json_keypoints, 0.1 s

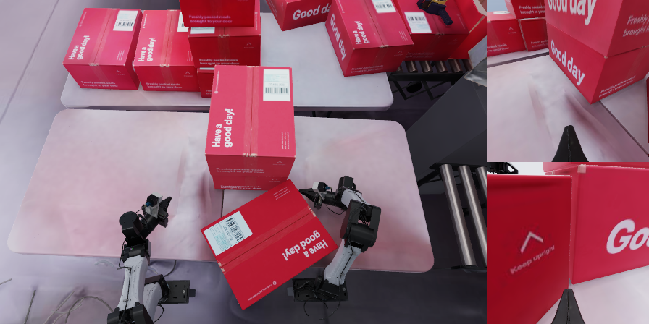R 383 -260 87, 31 94 -15, 95 -31 0, 0. L 318 274 192, 83 -48 -28, -49 -87 1, 0. Camera -17 0 1248, 42 -1 -91, -1 -100 1
{"right": {"points": [346.0, -372.7, 104.6, 373.8, -256.9, 86.6, 392.8, -263.2, 86.6]}, "left": {"points": [218.5, 330.8, 225.8, 313.5, 264.8, 192.3, 323.4, 282.2, 192.0]}}

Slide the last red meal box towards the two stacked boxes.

{"right": {"points": [344.2, -364.5, 103.8, 369.0, -247.0, 95.0, 388.1, -252.8, 94.7]}, "left": {"points": [218.5, 330.9, 225.6, 313.5, 264.9, 192.0, 323.3, 282.3, 191.7]}}
